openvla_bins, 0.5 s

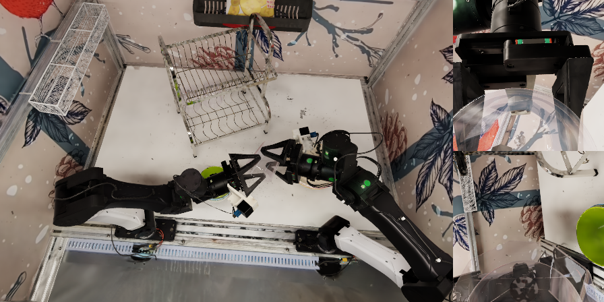R 115 20 738, -88 -17 45, 28 56 78, 73. L 86 47 735, 93 -38 -1, 24 57 79, 90. Camera 951, 1 -47 -88

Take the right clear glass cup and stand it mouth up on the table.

128 127 128 129 128 128 89 129 128 128 129 128 128 254
